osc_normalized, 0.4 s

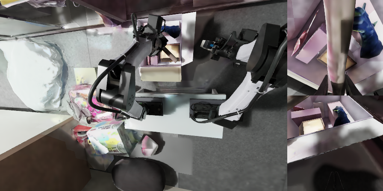R 293 -118 142, 29 79 -54, 94 -35 -1, 0. L 307 98 194, -2 0 -100, 70 -72 -2, 26. Camera 266 -65 987, -27 31 -91, -6 -95 -30

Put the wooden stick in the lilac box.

[0.000, 0.000, 0.000, 0.000, 0.000, 0.000, 1.00, 0.039, 0.012, -0.205, 0.002, -0.004, -0.002, 0.57]
